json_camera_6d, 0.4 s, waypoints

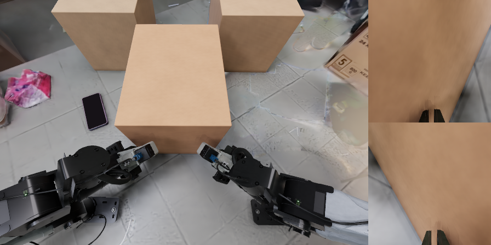R 80 89 469, -54 -34 77, 54 -84 0, 7. L -115 78 447, 54 -29 79, 45 89 2, 7. Camera 554, 0 -41 -91
{"right": {"position": [0.080, 0.089, 0.469], "rotation": [-0.649, -0.415, -0.637, 0.537, -0.844, 0.003], "gripper": 0.007}, "left": {"position": [-0.115, 0.078, 0.447], "rotation": [0.710, -0.344, -0.614, 0.447, 0.894, 0.017], "gripper": 0.007}}

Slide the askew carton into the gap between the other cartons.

{"right": {"position": [0.080, 0.049, 0.460], "rotation": [-0.627, -0.418, -0.657, 0.589, -0.806, -0.049], "gripper": 0.008}, "left": {"position": [-0.129, 0.046, 0.455], "rotation": [0.729, -0.360, -0.583, 0.507, 0.855, 0.106], "gripper": 0.006}}
